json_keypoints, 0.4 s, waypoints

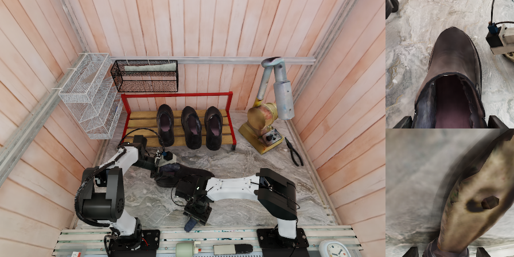R 70 56 14, -27 14 -95, -46 -89 0, 52. L 262 160 115, 1 -83 -57, -100 -1 0, 68. Camera -120 78 871, 64 -2 -77, -1 -100 1
{"right": {"points": [102.9, 40.1, 128.5, 86.5, 88.3, 14.0, 53.7, 24.5, 14.4]}, "left": {"points": [260.6, 258.5, 182.4, 217.8, 159.1, 114.5, 305.5, 159.9, 114.7]}}

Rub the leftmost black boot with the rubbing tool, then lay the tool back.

{"right": {"points": [100.8, 32.9, 128.0, 94.9, 85.3, 14.4, 48.5, 30.3, 14.2]}, "left": {"points": [260.8, 258.9, 178.6, 237.8, 161.7, 108.0, 284.9, 162.1, 107.9]}}
